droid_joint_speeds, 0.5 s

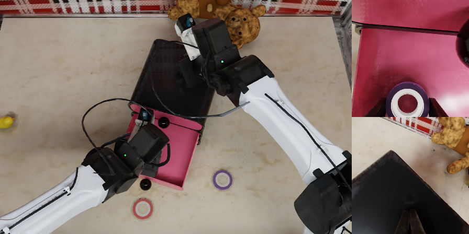R joints 30 114 105 -37 0 0, 475 -33 197, 59 33 -74, 49 -87 0, 0. L joints -46 88 59 -36 -16 -28, 279 82 95, 47 -10 -88, -25 -97 -2, 51. Camera 52 12 885, 37 -2 -93, -2 -100 1

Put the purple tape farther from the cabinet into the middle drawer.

[0.00, 0.00, 0.00, 0.00, 0.01, 0.01, 1.00, 0.00, 0.01, 0.00, 0.00, 0.00, 0.00, 0.50]
